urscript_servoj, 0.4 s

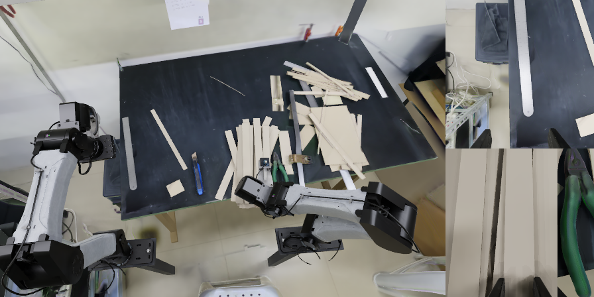R joints 60 68 26 -32 31 60, 179 -170 40, 57 -5 -82, -8 -100 1, 25. L joints 2 70 69 -65 -2 -5, 275 319 203, 39 5 -92, 12 -99 0, 49. Camera -128 -24 912, 47 -2 -88, -7 -100 -1
servoj([1.0455, 1.1906, 0.4615, -0.5560, 0.5495, 1.0429]) # right
rq_move(187) # right
servoj([0.0263, 1.2292, 1.2075, -1.1418, -0.0332, -0.0838]) # left
rq_move(122) # left

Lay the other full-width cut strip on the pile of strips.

servoj([1.0517, 1.1941, 0.4566, -0.5518, 0.5808, 1.0507]) # right
rq_move(197) # right
rq_move(120) # left
